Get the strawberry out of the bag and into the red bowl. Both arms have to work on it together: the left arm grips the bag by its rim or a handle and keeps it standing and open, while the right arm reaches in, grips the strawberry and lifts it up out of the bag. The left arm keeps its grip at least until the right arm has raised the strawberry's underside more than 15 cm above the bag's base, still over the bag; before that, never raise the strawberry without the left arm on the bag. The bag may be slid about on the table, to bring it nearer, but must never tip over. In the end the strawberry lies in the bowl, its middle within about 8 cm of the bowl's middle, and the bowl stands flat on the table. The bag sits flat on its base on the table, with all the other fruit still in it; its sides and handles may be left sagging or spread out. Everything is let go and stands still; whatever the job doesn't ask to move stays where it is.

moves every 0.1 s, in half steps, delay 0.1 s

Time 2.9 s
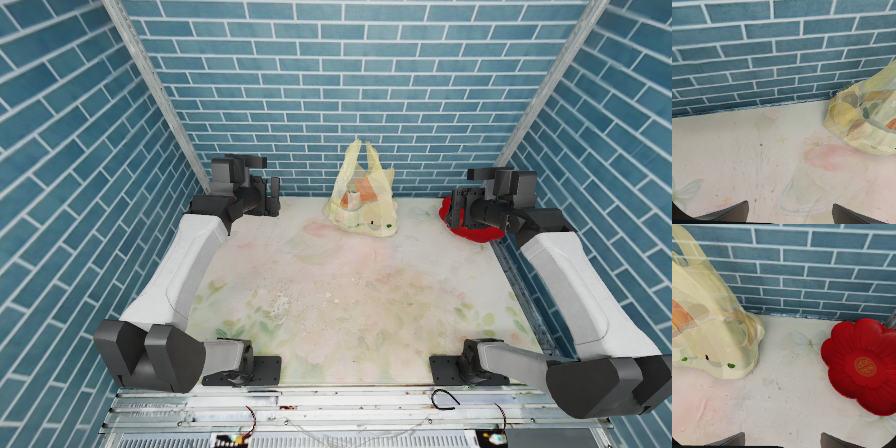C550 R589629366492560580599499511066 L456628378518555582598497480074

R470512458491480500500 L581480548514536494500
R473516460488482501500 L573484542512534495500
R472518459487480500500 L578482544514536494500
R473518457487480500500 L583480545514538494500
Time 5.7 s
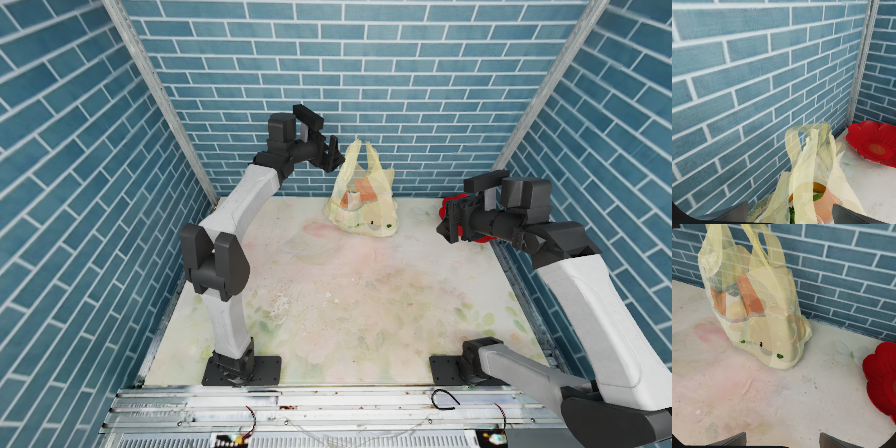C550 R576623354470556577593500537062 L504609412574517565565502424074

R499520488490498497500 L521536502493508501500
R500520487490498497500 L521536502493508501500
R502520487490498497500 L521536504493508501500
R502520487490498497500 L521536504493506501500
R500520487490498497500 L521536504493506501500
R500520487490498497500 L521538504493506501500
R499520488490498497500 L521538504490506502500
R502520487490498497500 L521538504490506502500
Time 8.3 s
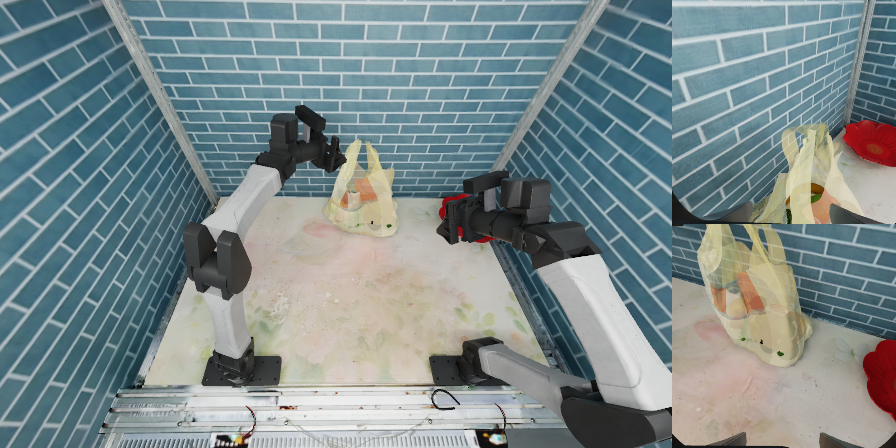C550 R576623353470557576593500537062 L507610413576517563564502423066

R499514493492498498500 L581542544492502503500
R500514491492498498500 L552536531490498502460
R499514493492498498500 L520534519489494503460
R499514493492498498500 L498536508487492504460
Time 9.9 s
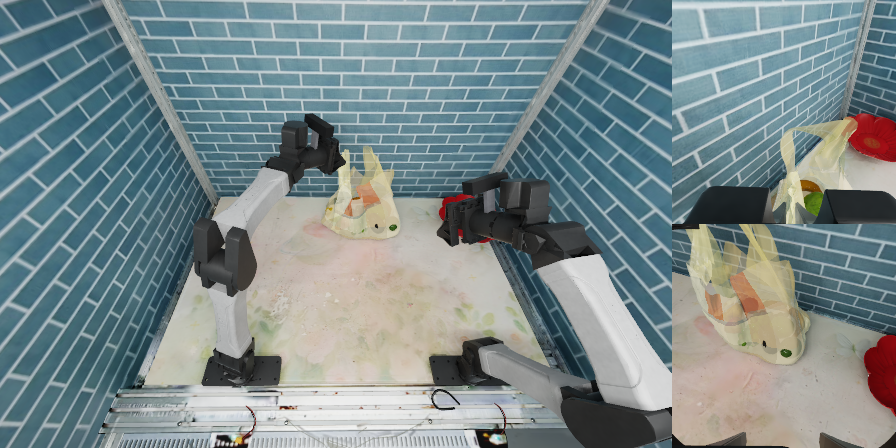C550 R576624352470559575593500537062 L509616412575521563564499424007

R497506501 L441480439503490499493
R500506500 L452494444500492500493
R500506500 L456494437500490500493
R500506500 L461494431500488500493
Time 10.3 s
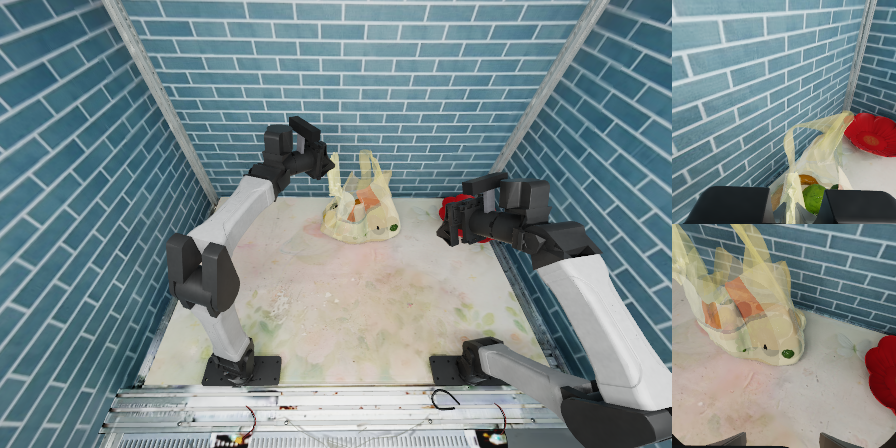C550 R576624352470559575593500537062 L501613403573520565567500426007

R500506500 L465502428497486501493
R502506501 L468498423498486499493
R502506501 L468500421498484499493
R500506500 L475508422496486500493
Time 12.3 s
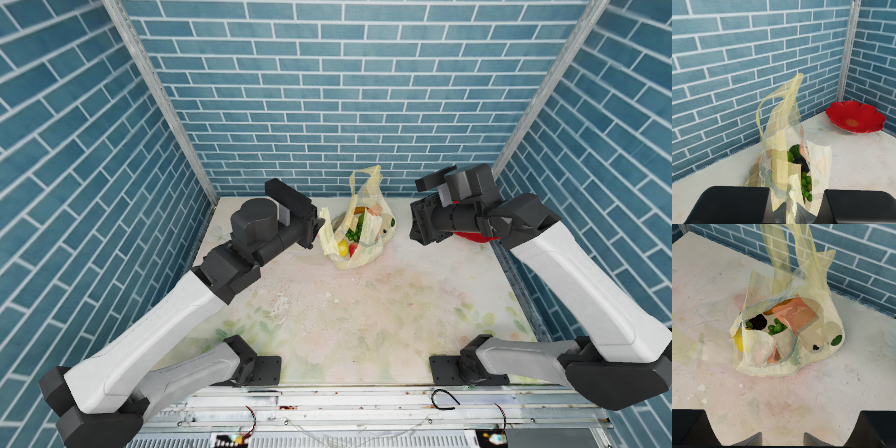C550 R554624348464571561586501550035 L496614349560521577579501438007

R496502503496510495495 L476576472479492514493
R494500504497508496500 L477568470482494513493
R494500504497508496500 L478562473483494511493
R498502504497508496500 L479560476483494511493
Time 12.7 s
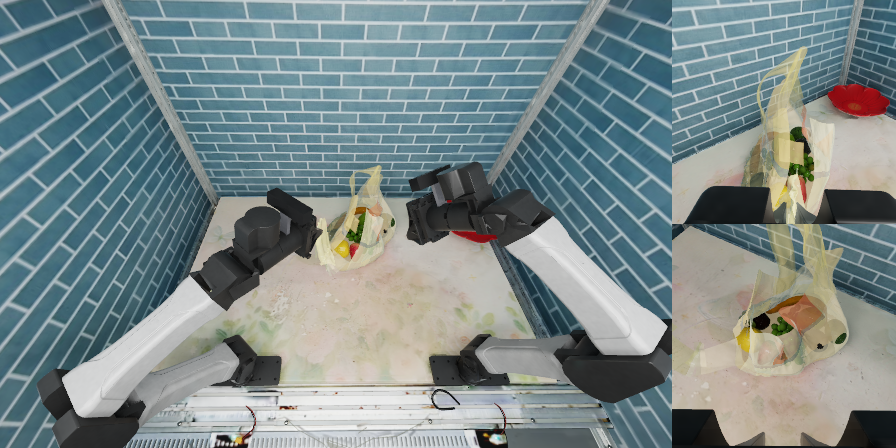C550 R552624347465573559586501551030 L494620346558527577580501439007

R499500506499508497500 L481560477483494511493
R497500505499508497500 L481560475483494511493
R497500505499508497500 L481558475485494512493
R499498506499508497500 L481554479486494511493
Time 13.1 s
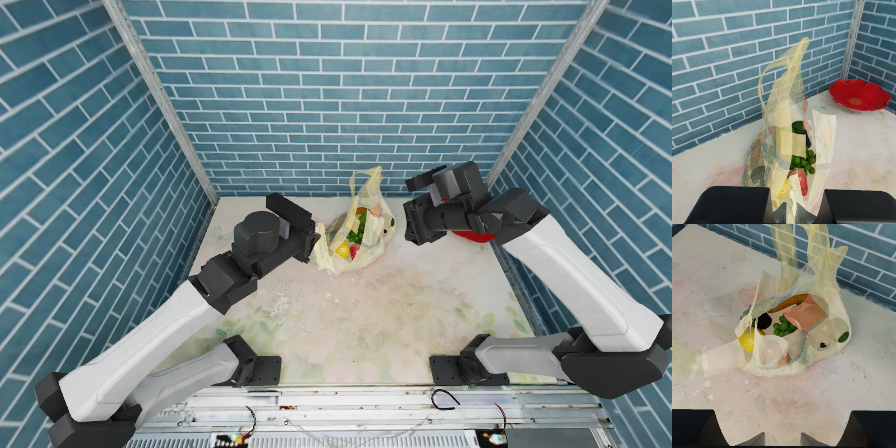C550 R551624347465574558586501551030 L493622344557529577580501440007

R504500506499510497500 L483550485486496511493
R507500508501510498500 L485546490487496509493
R507500508501510498500 L485546490488496510493
R505500507501508498500 L487544491488496510493
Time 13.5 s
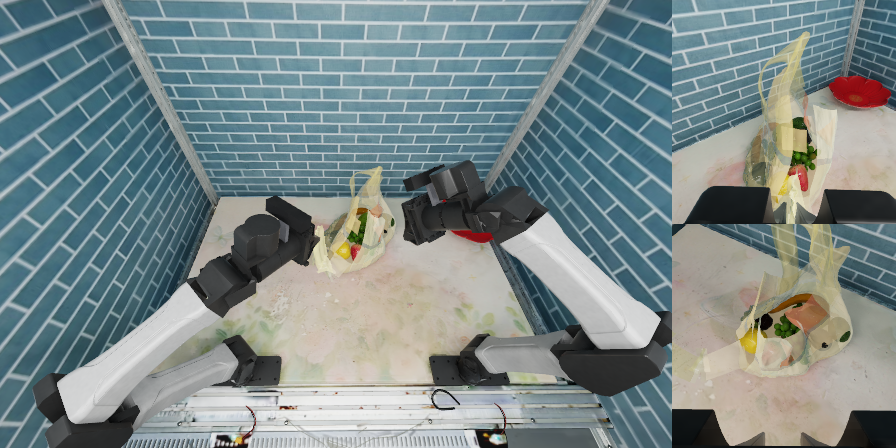C550 R550624347465574558586501551030 L492623343557530577580501440007

R505500507501508498500 L487544491488496510493
R505500507501508498500 L487544491488496510493
R505500507501508498500 L487544491488496510493
R505500507501508498500 L487544491488496510493
R505500507501506498500 L487544491488496510493
R504500505 L487544491488496510493
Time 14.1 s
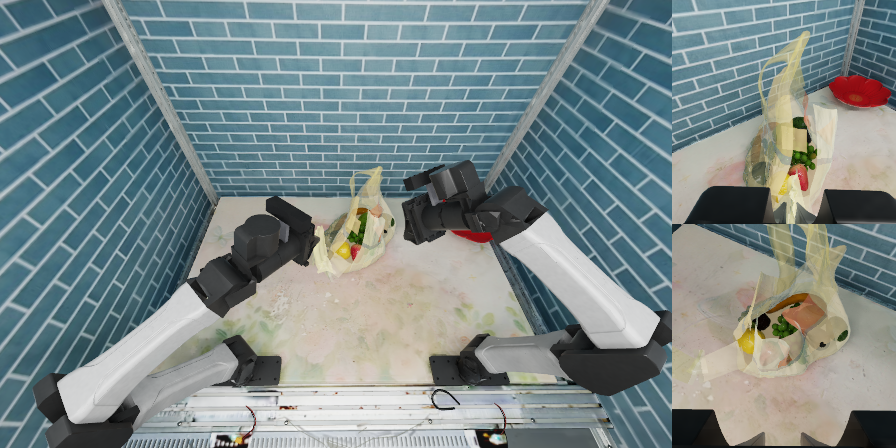C550 R550624347467574558587500549030 L492623343557530577580501440007

L487538491489496508493
L490524493493498505493
L496510495
hold
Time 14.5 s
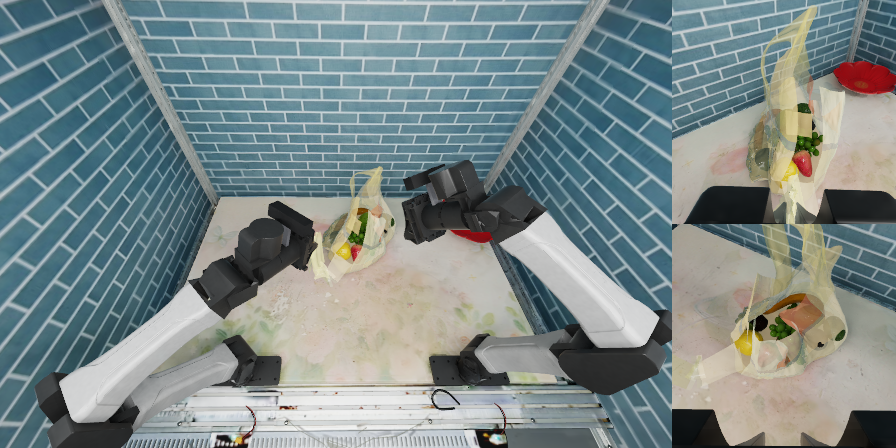C550 R551624348468574559588500548030 L491628342554536576581501442006

hold
hold
R483496525500504500494
R466492550498508499494
R451490569498510499500
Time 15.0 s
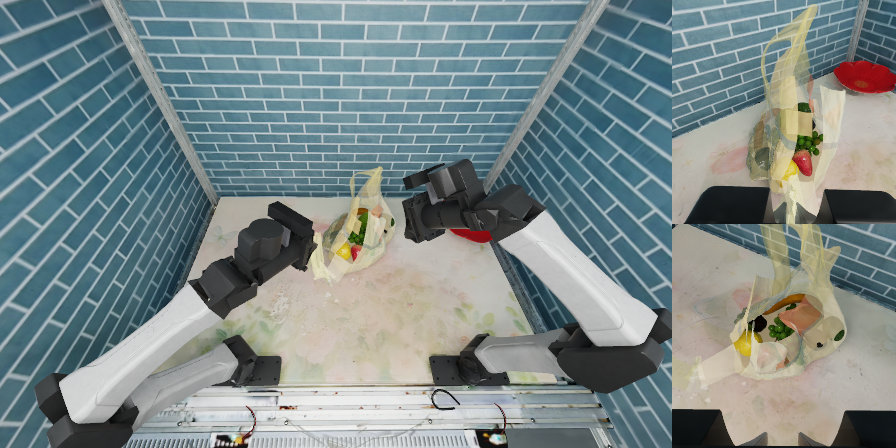C550 R550623349469574559588500547023 L491628342554536576581501442006

R447494574497510501496
R451494569497510501493
R453492566498510499500
R451496565498510499496
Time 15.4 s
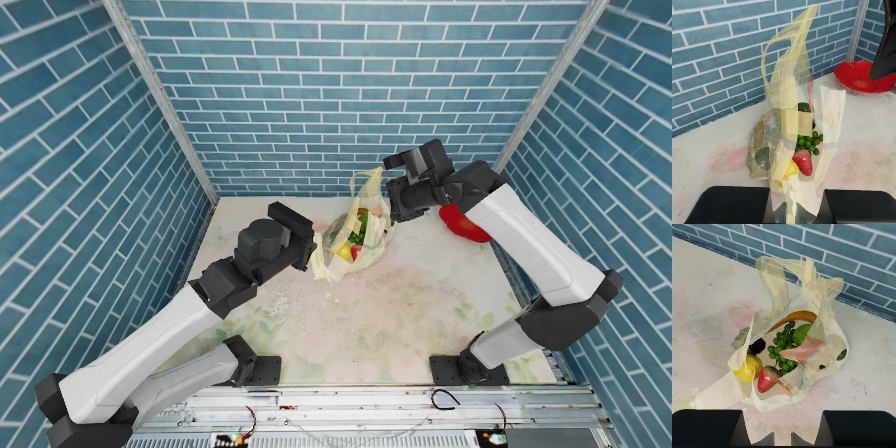C550 R541622362471575560590500543016 L491628342554536576581501442006

R450506562496508498493
R459514549493506496500
R465534543491504495500
R467550537491502495500
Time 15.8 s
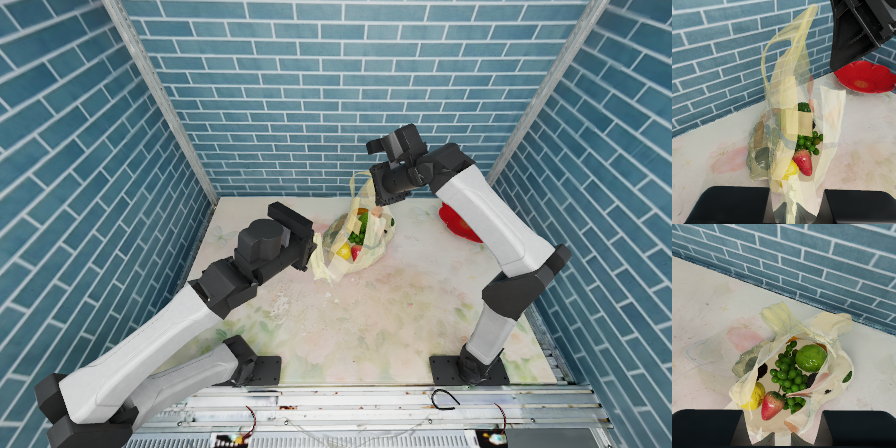C550 R532621373474575561592501539012 L491628342554536576581501442006

R473572527491500495500
R475586523491500495500
R480566517
R480572517
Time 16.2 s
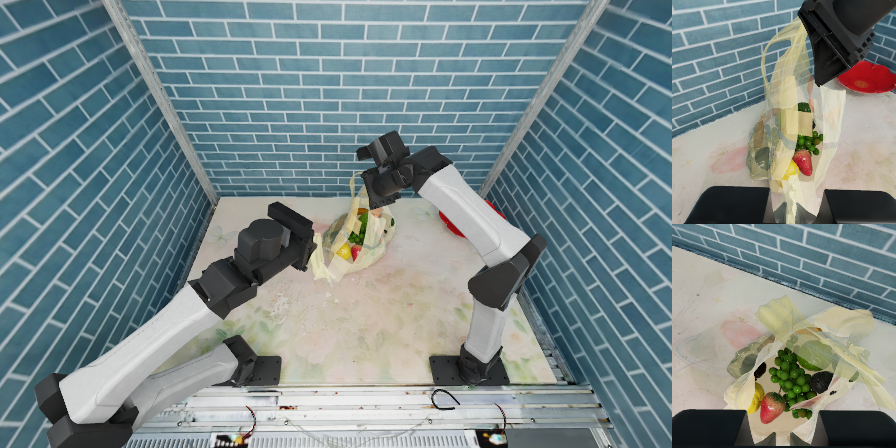C550 R530631376477580556592499538011 L491628342554536576581501442006

R479578519
R483568516
R488554514506498505500
R489536521512498511500
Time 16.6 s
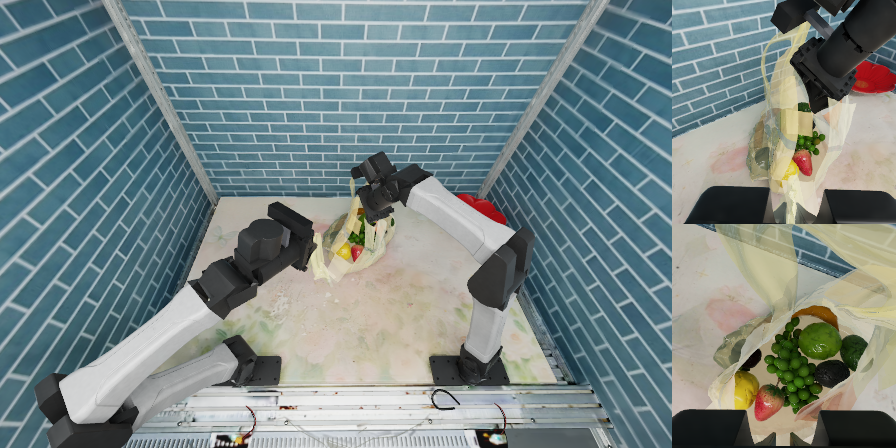C550 R530646377481584551592497538012 L491628342554536576581501442006

R498542517512498511500
R512548508511498510500
R514540498512498511507
R518534491514498512507
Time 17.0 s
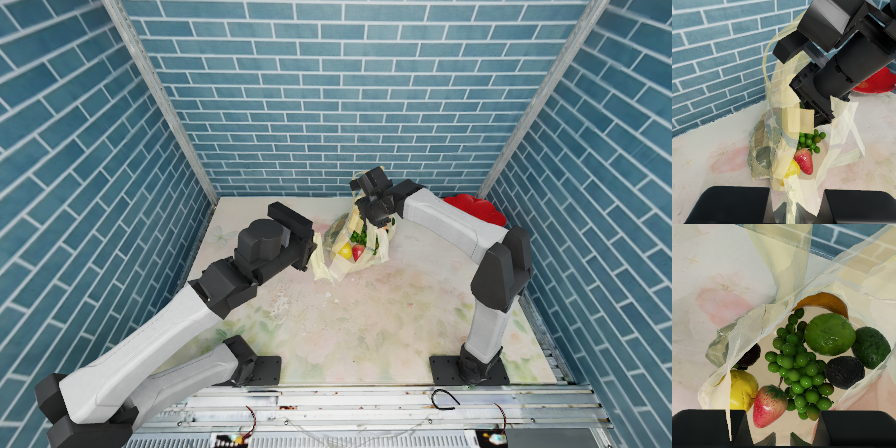C550 R531658376482584551593497538013 L491629342554536576581501442006

R517532480514498512513
R513532471514498512508
R504534471516500513515
R497534471516502513508
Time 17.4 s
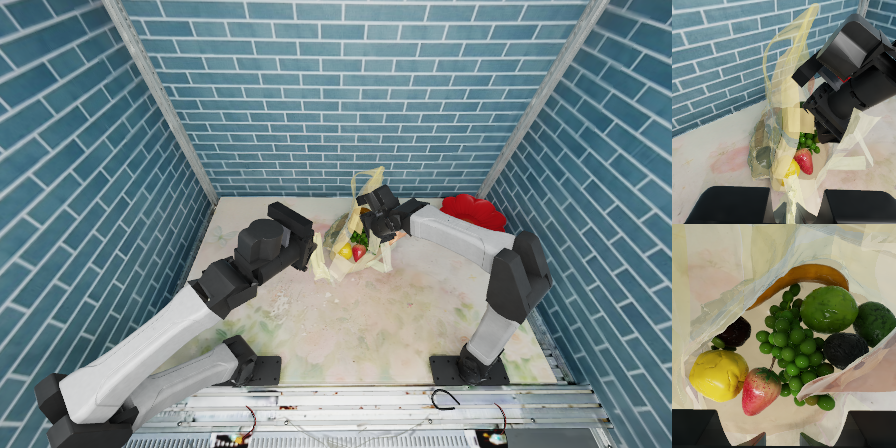C550 R536667370482584551593498537029 L491629342554536576581501442006

R488516487516502513506
R480510499516508513510
R475506510518514514511
R471508517518520514510
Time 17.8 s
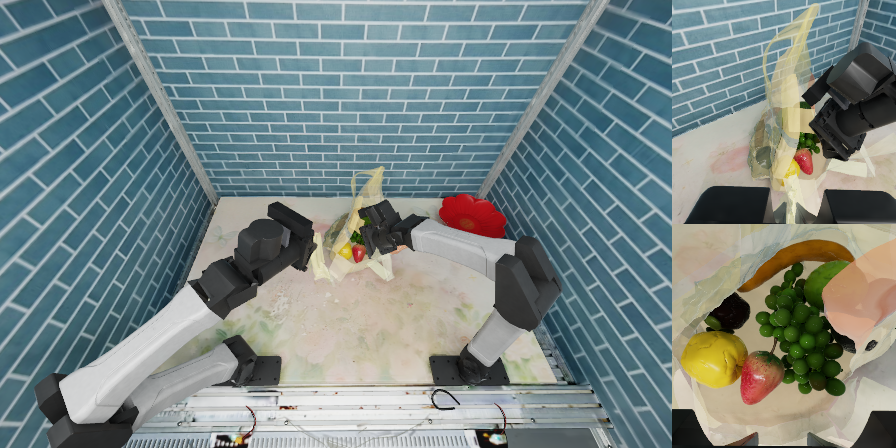C550 R536673366482583553593498535046 L491629342554536576581501442006

R472510519514520512500
R477508522512518508500
R483514525508516506500
R485512526504512505500
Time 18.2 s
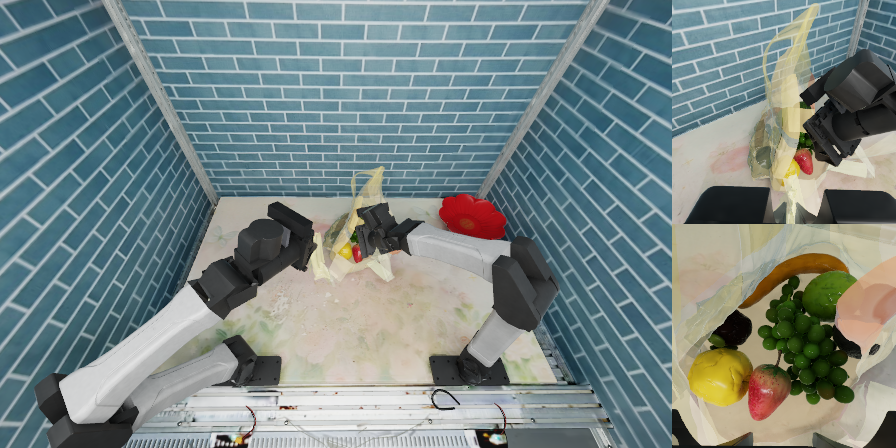C550 R533674368484579559596500527050 L491629342554536576581501442006

R481504528505510507500
R476496530505508507500
R478494529505508507500
R480496526506508505500
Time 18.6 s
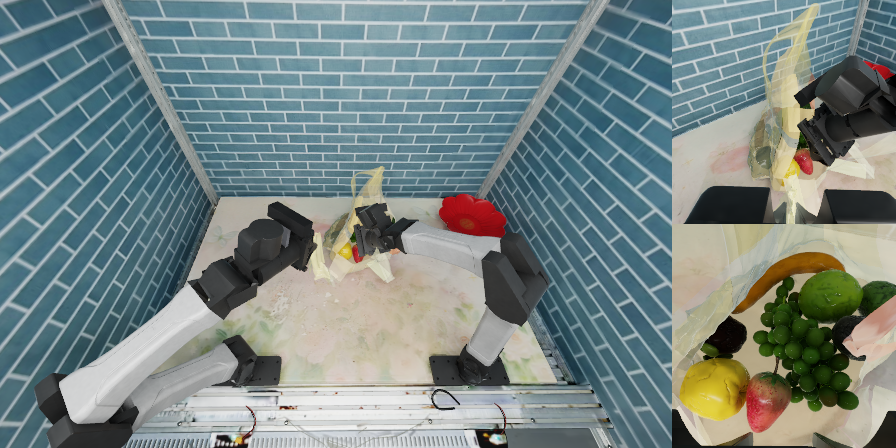C550 R531675370486579560597500522050 L491629342554536576581501442006

R487502516503506504500
R493504510
R493506505
R495506504
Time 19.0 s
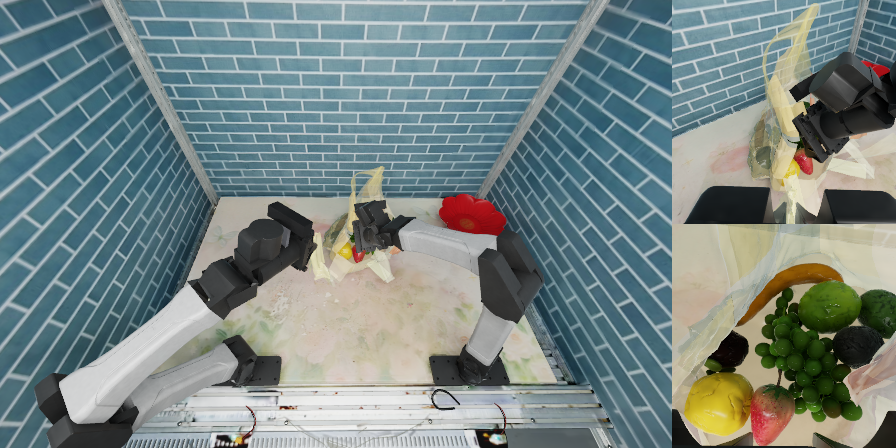C550 R530674372487578561598502519050 L491629342554536576581501442006

R496508503
R496506503
R496508503
R496508503
R496508503
R496506503
R496506503
R496506503
R496506503
R496506503
R496506503
R496504503
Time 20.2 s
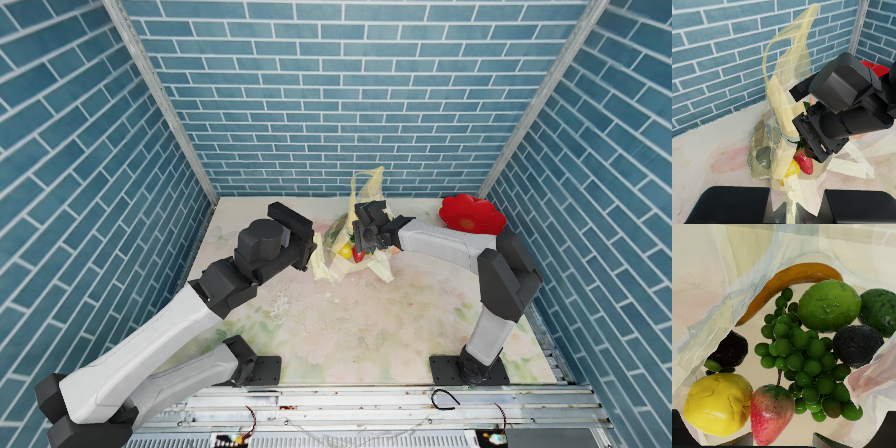C550 R530675372487578561598501519050 L491629342554536576581501442006

R496500503
R495498504
R495496504
R496496503
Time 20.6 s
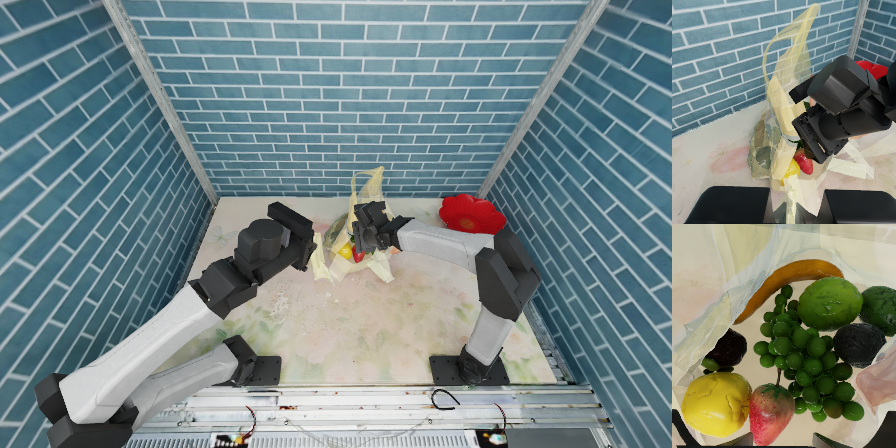C550 R530676372487579561598501519050 L491629342554536576581501442006

R496496503
R496496503
R496496503
R496496503
R496496503
R487510498502504501500
R480526494502510501500
R479538496502510501500
R486540502502510501500
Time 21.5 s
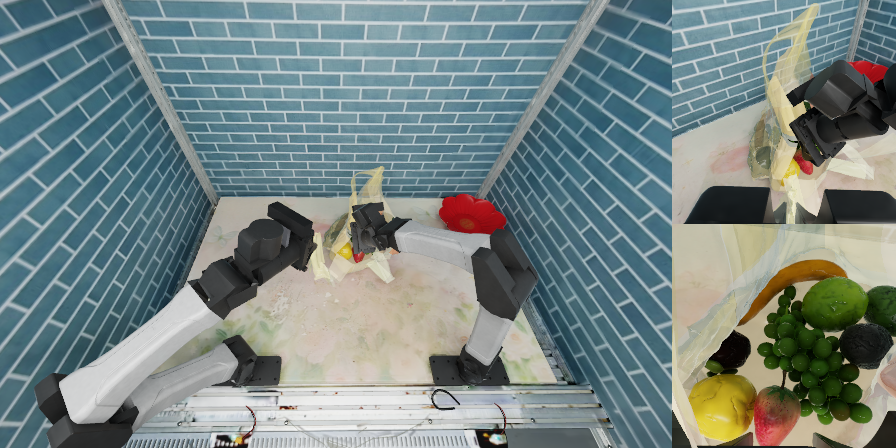C550 R527677372488578561598502518050 L491629342554536576581501442006

R496534507502510501500
R504530509500508500500
R507528508500506500500
R508528506
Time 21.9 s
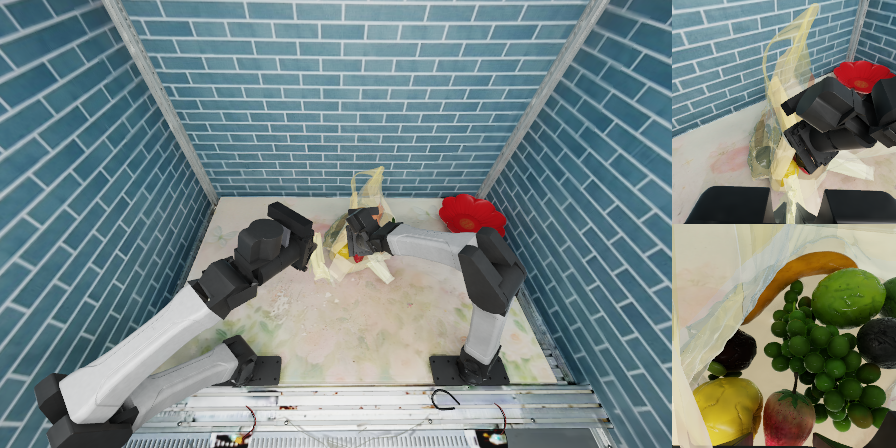C550 R525682373488577562599502516050 L491629342554536576581501442006

R509528505
R510530503
R512532504
R513530500
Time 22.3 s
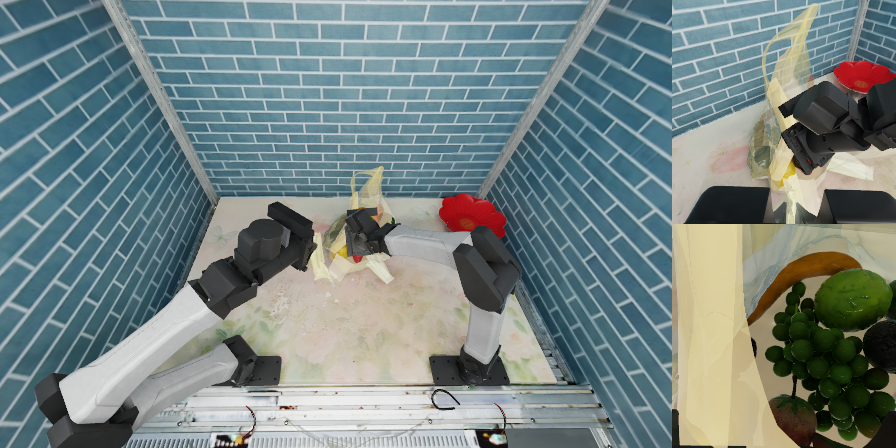C550 R524683375488577563599503516050 L491629342554536576581501442006

R514524498
R515518497
R515516497
R515516497
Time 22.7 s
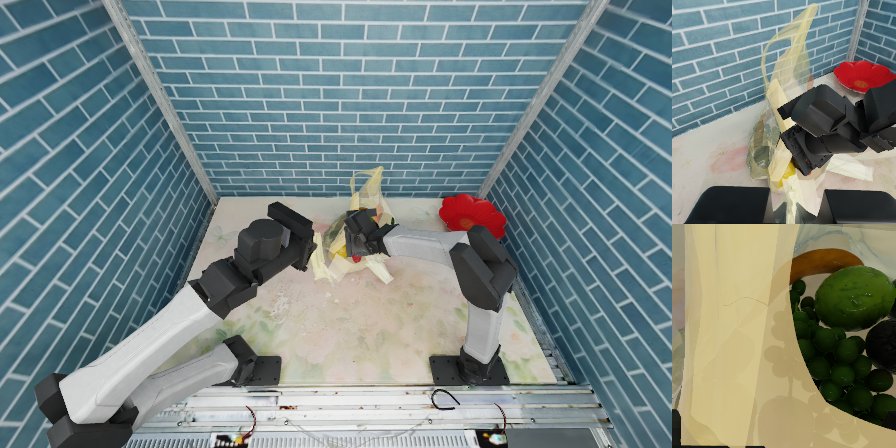C550 R524685375488577563599503516050 L491629342554536576581501442006

R515516497
R515516497
R515518497
R515516497
R514514494
R510512494
R508510493
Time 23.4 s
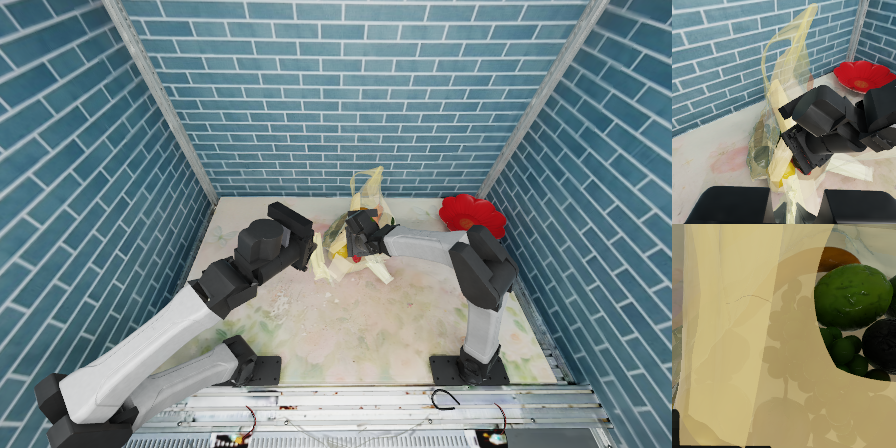C550 R524686376489577563599503515050 L491629342554536576581501442006

R508510493
R508510493
R508510493
R509510491
R509510491
R508508493
R507506495
R507506495
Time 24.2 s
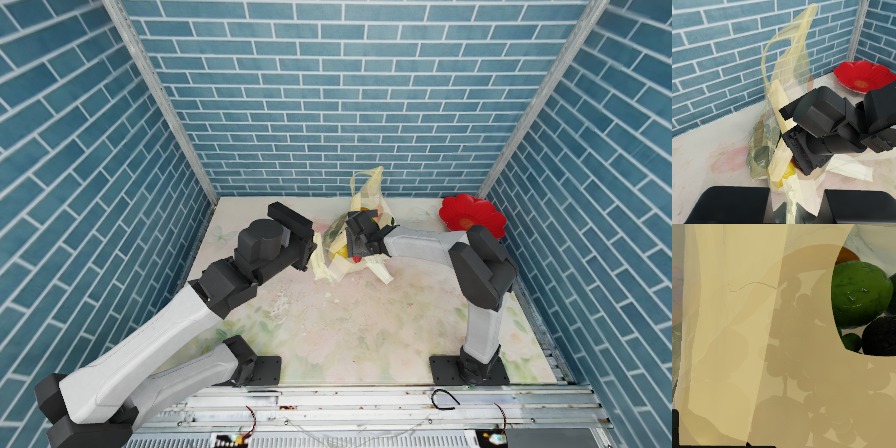C550 R525686375489577563599502515050 L491629342554536576581501442006

R507506495
R505506494
R505506494
R507506495
R507506495
R507506495496502498473
R505506494496502498473
R505506494496502498481
R507506495496500498483
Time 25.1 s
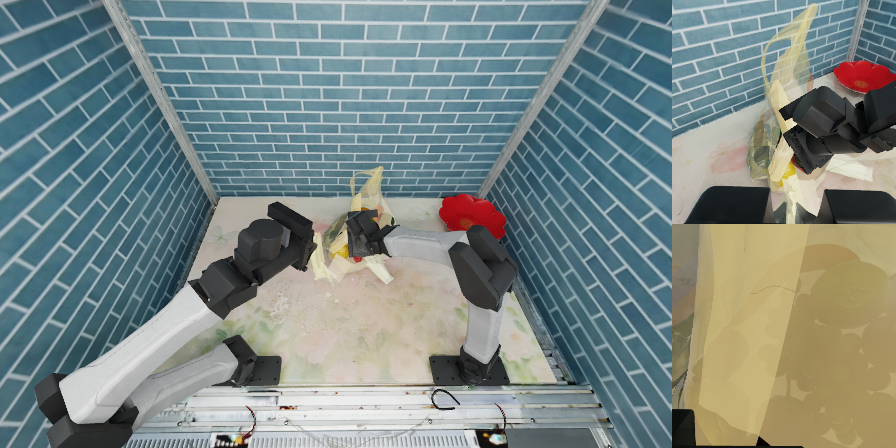C550 R525686375489577563599502515042 L491629342554536576581501442006

R507506495498500499483
R507506495496500498483
R506476492499500497490
R507448490
R508410488501500498490
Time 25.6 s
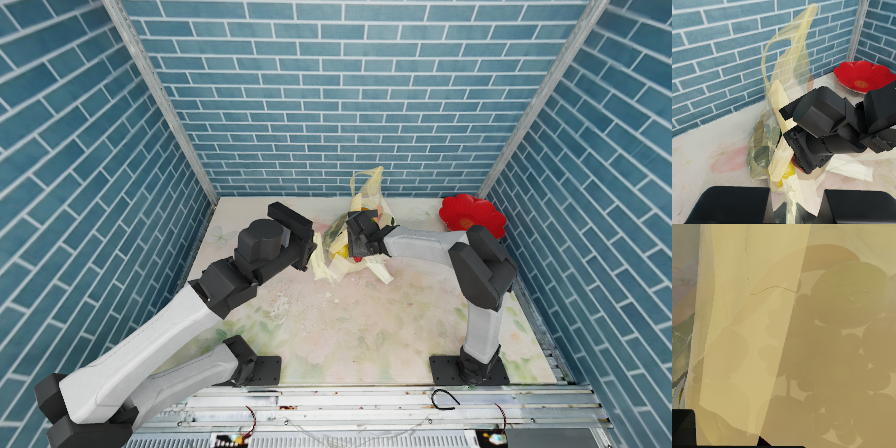C550 R525686375489577563599502515041 L491629342554536576581501442006

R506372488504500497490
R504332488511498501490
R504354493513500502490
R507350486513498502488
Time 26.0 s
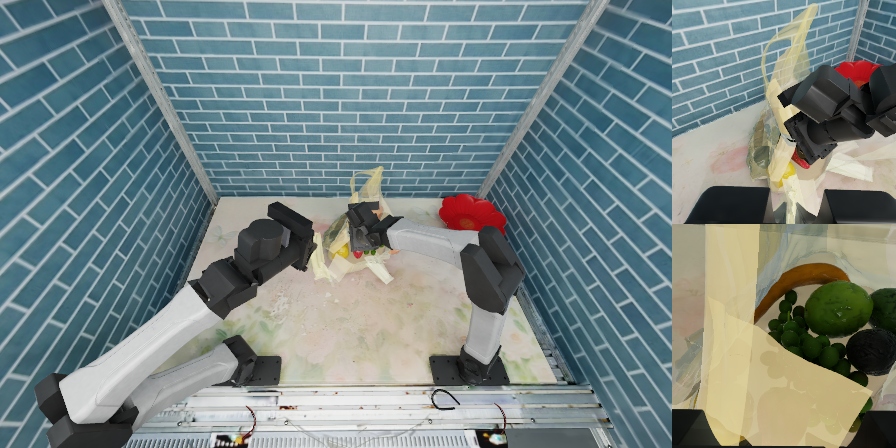C550 R525674376489577563599502514025 L491629342554536576581501442006

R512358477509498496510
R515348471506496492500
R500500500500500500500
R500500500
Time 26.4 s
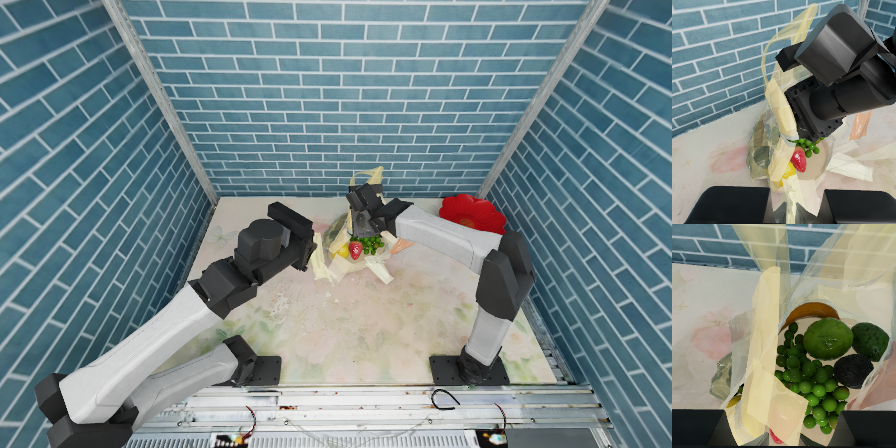C550 R523657377488573568599503514024 L491629342554536576581501442006

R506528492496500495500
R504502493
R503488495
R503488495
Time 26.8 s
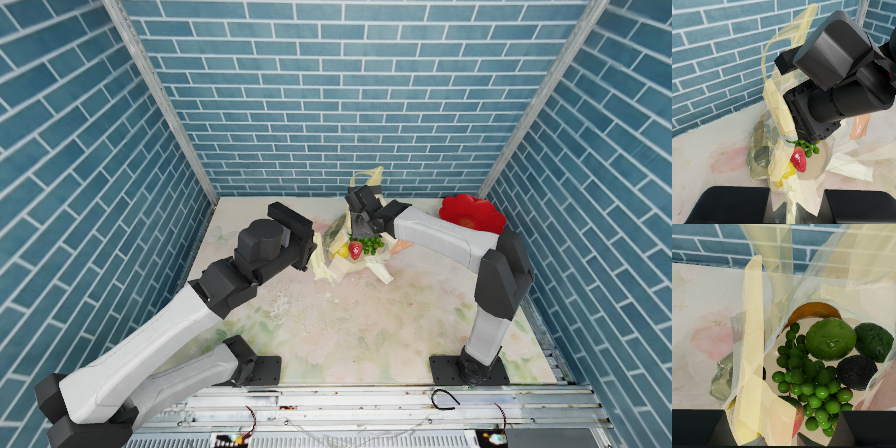C550 R523661377489573567599502514024 L491629342554536576581501442006

R506514492496506507525
R512542490495512515525
R513570488493514519522
R510576489493512519505
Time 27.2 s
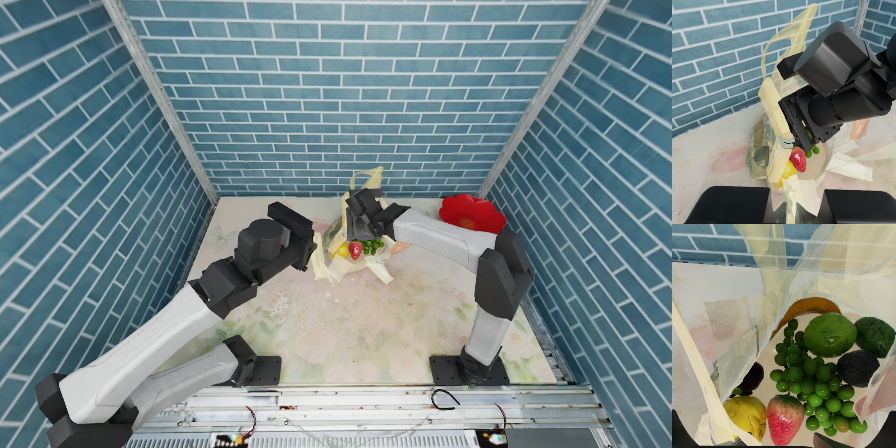C550 R525666376490574566599504511052 L491629342554536576581501442006

R491558500499508520505
R476542512504504518500
R474528516505500516500
R479532514503500511500
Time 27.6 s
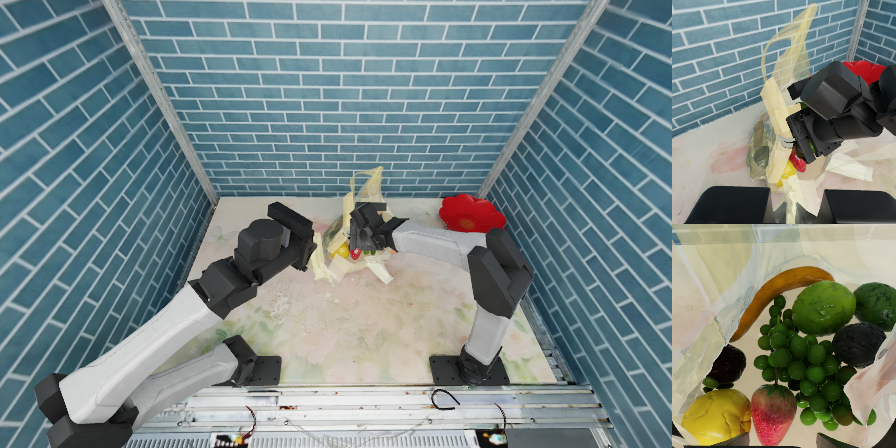C550 R526677376490575565599509505057 L491629342554536576581501442006

R486530511501498507500
R487530512499498506500
R492524507
R493520505
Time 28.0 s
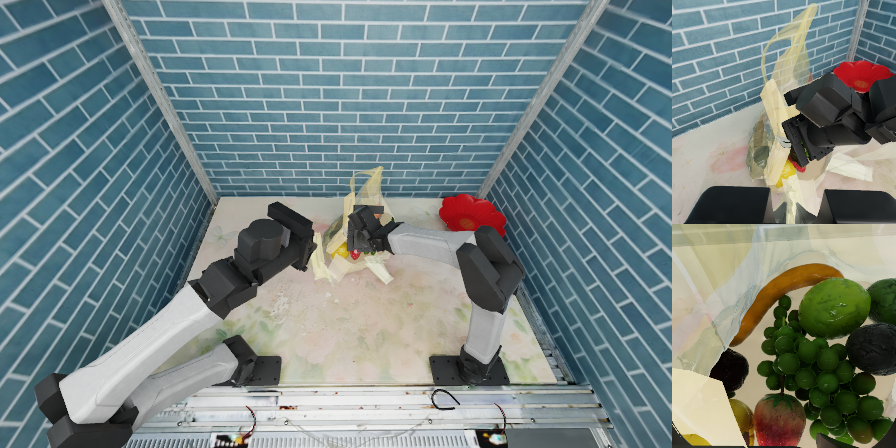C550 R525682378488574566599511505057 L491629342554536576581501442006

R494518504
R493520505
R493520505
R494520504
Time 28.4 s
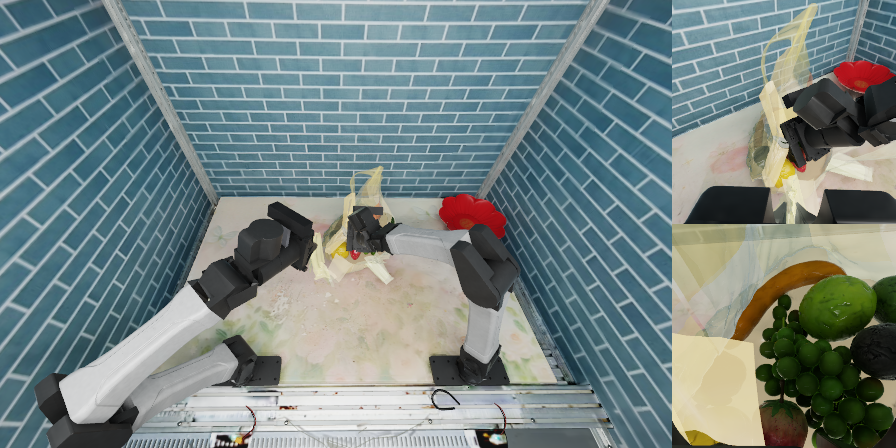C550 R524684379488574566599511505057 L491629342554536576581501442006

R492516503
R493510501
R494506499
R495506497
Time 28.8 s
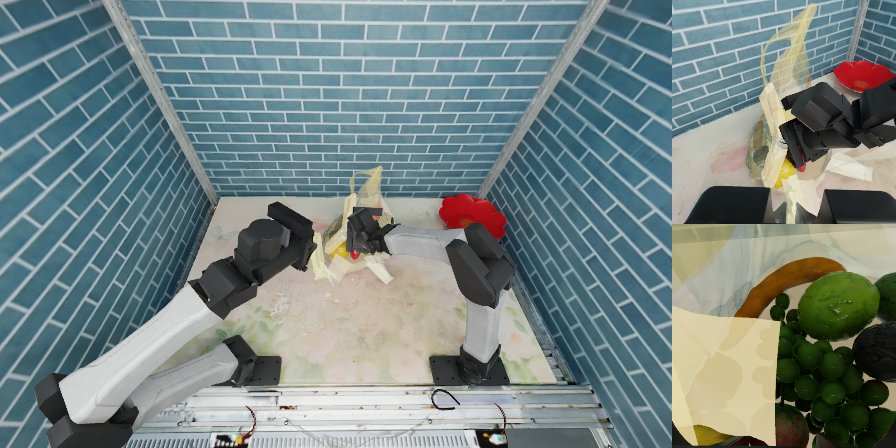C550 R524686380488574566599512504057 L491629342554536576581501442006

R495506497
R495506497
R496506495
R496504495
R496504495
R496504495
R496504495
R496504495
R497504496
R497504496
R497504496
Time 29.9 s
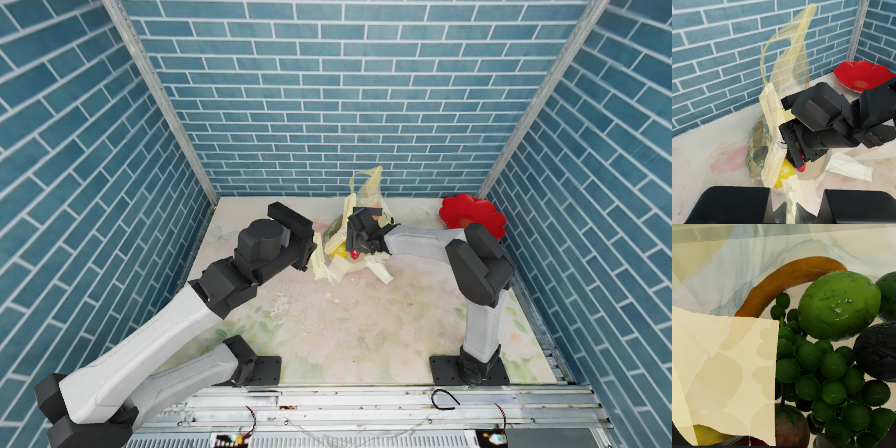C550 R524686380488574566599512505057 L491629342554536576581501442006

R497504496
R499504497
R499504497
R499504497
R499504497
R499502497
R501502498
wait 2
R500504500
R499506502
R499506502500500500467
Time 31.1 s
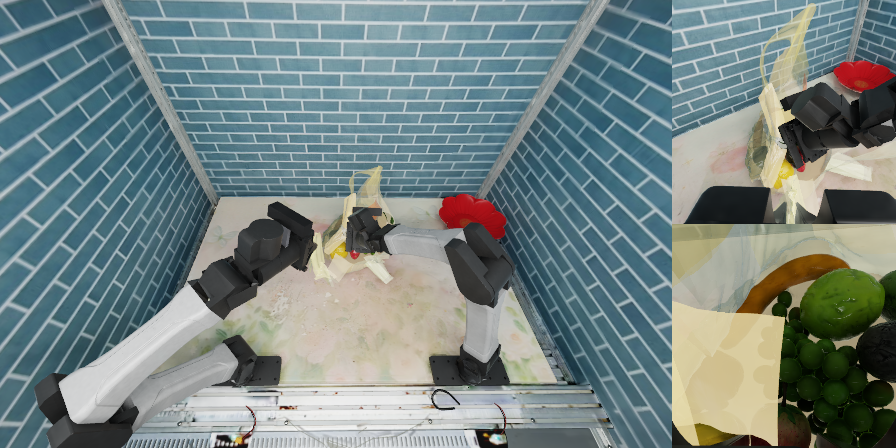C550 R523687380487574566599513506057 L491629342554536576581501442006

R499504502500500500467
R502502501501502498478
R504502502499502497480
R504502502499502497480
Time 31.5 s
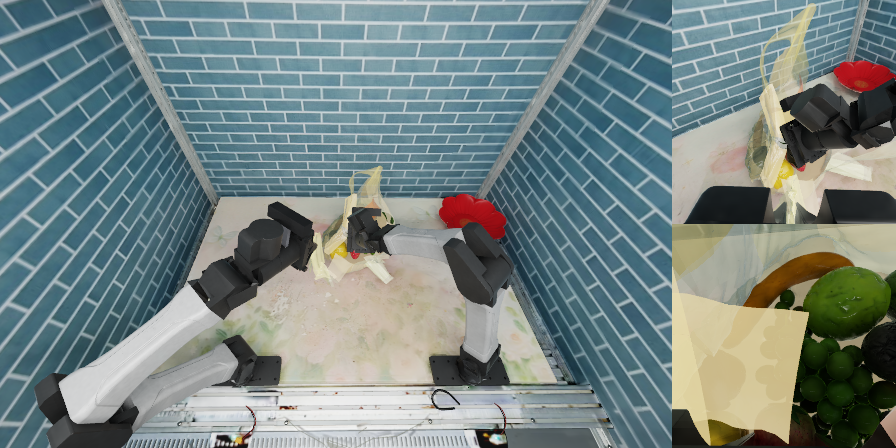C550 R523687381486574566599514506044 L491629342554536576581501442006

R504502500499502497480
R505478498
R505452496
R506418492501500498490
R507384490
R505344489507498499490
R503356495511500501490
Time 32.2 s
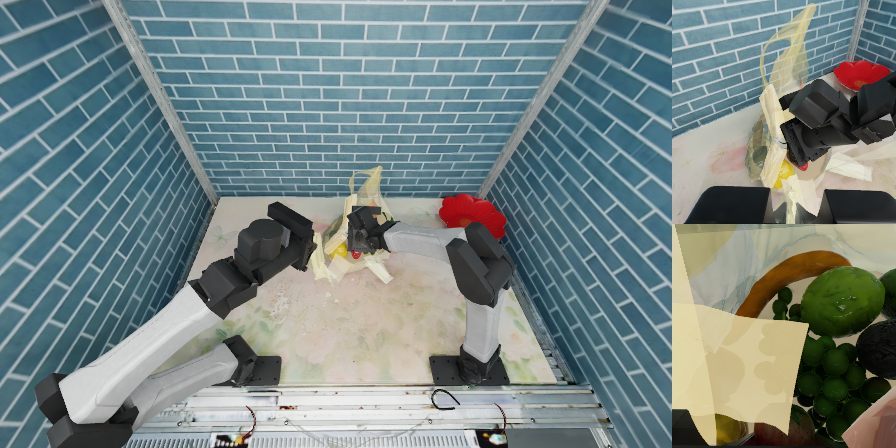C550 R524684379487577563599511506044 L491629342554536576581501442006

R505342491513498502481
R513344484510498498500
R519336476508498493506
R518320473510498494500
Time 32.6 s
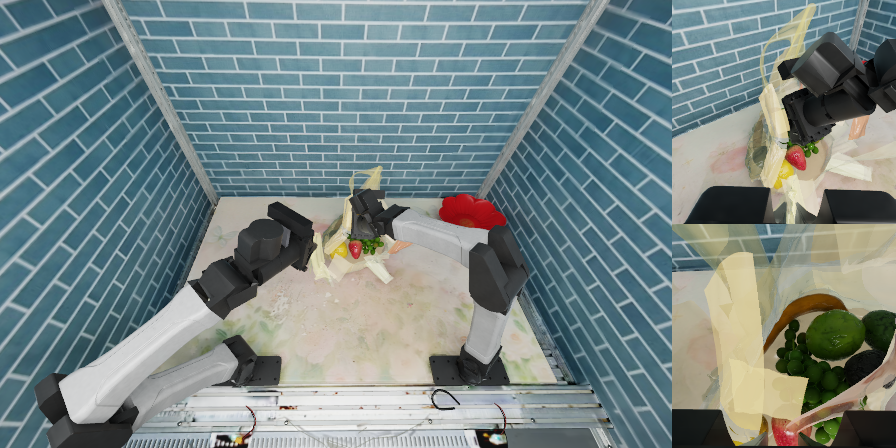C550 R523666381485574566599513508024 L491629342554536576581501442006

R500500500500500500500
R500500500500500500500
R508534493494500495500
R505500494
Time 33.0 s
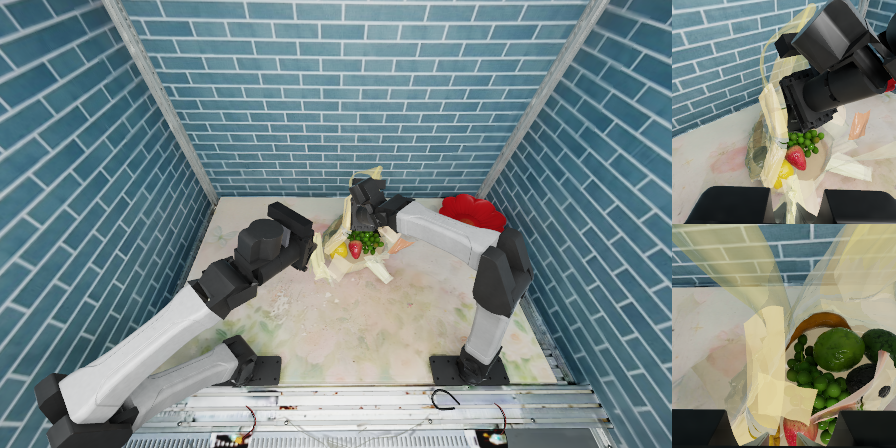C550 R521659381483572567599514510023 L491629342554536576581501442006

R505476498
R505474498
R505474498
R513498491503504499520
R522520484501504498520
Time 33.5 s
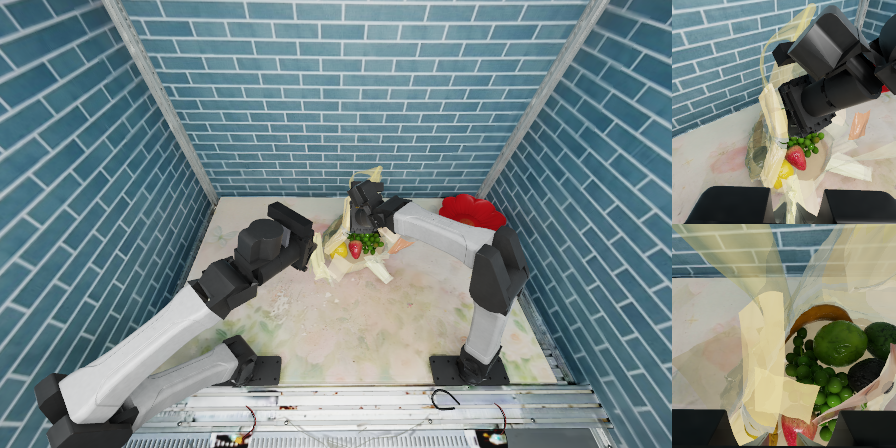C550 R521661381483574566599513510028 L491629342554536576581501442006

R526542480501506498523
R527546482503506499510
R513532500509506505508
R501520516514506507500
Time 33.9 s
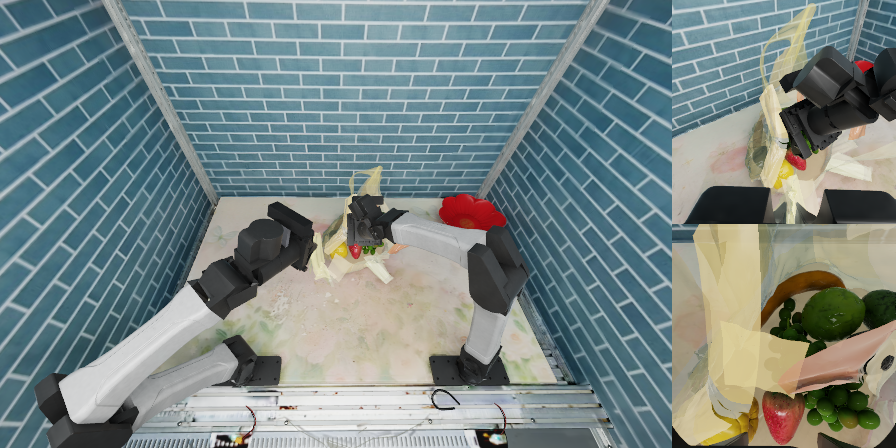C550 R525674376487578561599509510057 L491629342554536576581501442006

R493514530515506510500
R492518534514506507500
R496516529511506505500
R499522524508506502500
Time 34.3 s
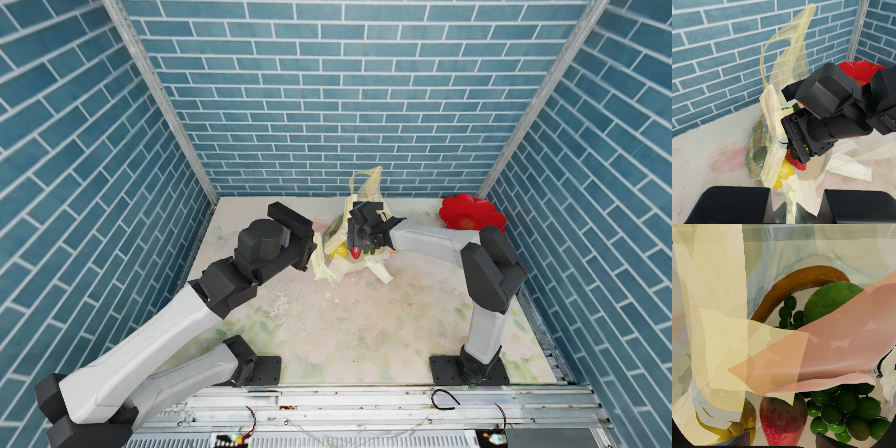C550 R524679378485576564599511510056 L491629342554536576581501442006

R501518521506504501500
R500516522506504501500
R502510519504504500500
R503506517
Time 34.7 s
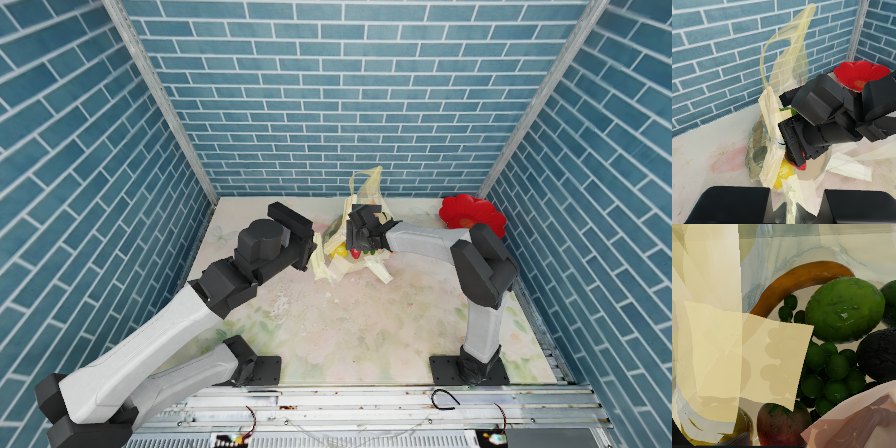C550 R523684380485575564599512509056 L491629342554536576581501442006

R503504517
R500504518506502501500
R500504518506502501500
R499504520
